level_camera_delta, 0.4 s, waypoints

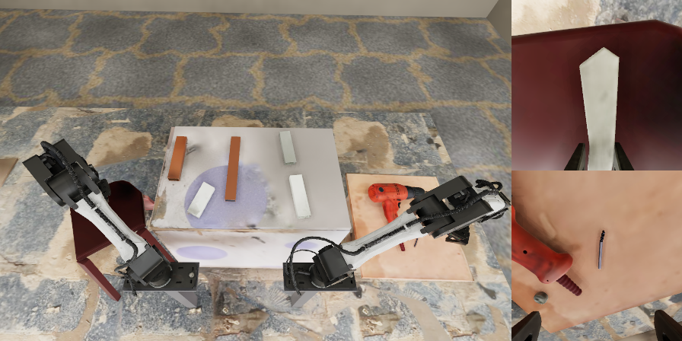R 628 904 347, -7 100 3, 85 8 -53, 93. L -548 932 468, -5 99 11, 90 0 43, 22. Camera 1007, 1 84 55, 100 -2 0

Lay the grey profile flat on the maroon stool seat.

R500500500500500500501 L500516503500500500478
